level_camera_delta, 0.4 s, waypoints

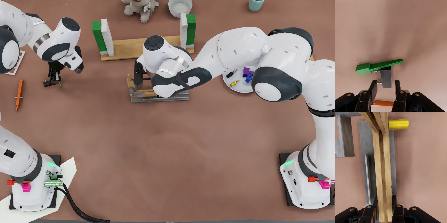R -42 1212 643, 1 100 0, -1 0 100, 24. L -526 1191 703, -48 86 -14, 27 0 -96, 34. Camera 1232, -1 91 41, 100 1 0

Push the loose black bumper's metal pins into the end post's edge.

R500500500500500500476 L488523497501500500501
